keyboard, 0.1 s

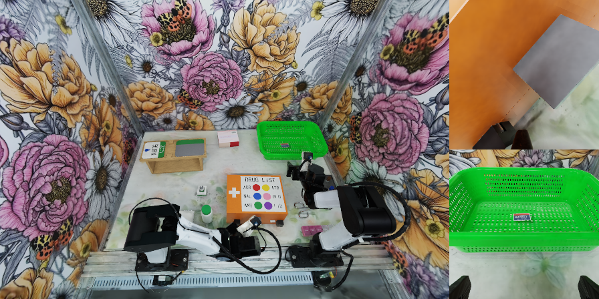R 370 764 554, 4 31 95, 100 -3 -3, 95. L 72 833 273, 29 68 68, 65 38 -66, 0. Camera 881, 0 76 65, 100 0 0

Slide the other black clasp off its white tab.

L> a2
